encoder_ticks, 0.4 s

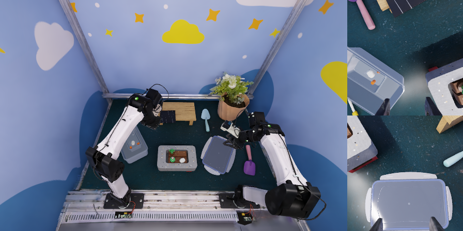R joints -6 72 68 -69 -32 -60, 259 -243 204, 30 48 -82, 85 -52 0, 47. L joints -26 99 110 -85 -3 2, 321 160 250, 27 -7 -96, -43 -90 -6, 36. Camera -121 65 880, 63 -2 -78, -1 -100 2
1979,2869,2822,1262,1685,1363,47,1757,3171,3300,1078,2014,2071,36

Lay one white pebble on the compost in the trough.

1979,2869,2822,1262,1685,1363,47,1834,3167,3225,1139,1993,1990,35
